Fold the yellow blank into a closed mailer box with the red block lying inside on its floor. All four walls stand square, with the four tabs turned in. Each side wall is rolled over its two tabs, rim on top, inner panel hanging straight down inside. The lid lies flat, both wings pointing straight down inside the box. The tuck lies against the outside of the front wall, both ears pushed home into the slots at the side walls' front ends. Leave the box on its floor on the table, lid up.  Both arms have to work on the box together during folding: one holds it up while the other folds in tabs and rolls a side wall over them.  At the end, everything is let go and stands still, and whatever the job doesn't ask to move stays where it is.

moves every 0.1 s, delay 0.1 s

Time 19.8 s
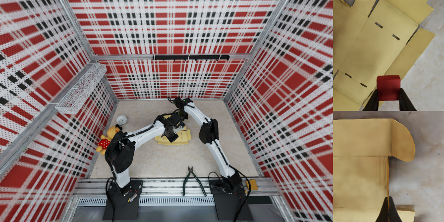C550 R529694380498600507600502500002 L510679335525596511553496415030

R502503497 L511505512503515498490
R502503497 L511505512504512498490
R502503497 L510505513504511498490
R502503497 L511506515504512497490
R502502498 L512507517504512497490
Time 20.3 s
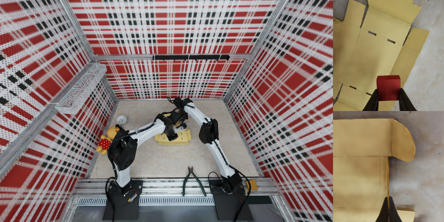C550 R529694380498600506600502500002 L512680337529595508537497407030

R502501499 L511507515504510498490
R502501499 L510505512503507498490
R502501499 L508504510502504498490
R502501499 L507504509502502499490
R502501499 L507504509
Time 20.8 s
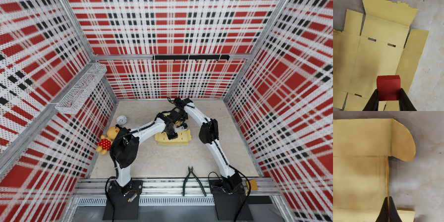C550 R529695380498600506600502500002 L513680339531595506527498404030

R502501499 L507504509
L507504509
L506505508
L506506508
L506506507
